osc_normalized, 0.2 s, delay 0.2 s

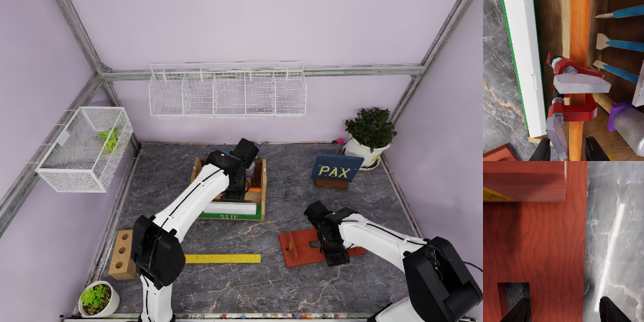R 230 -233 26, 3 -26 -97, -99 -16 1, 58. L 394 93 172, 35 -1 -94, 94 -5 35, 27. Camera -60 60 872, 64 1 -77, 0 -100 -2

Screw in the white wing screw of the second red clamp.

[0.000, 0.000, 0.000, 0.000, 0.000, 0.000, -0.30, 0.002, 0.000, 0.001, 0.002, 0.003, 0.004, 0.39]
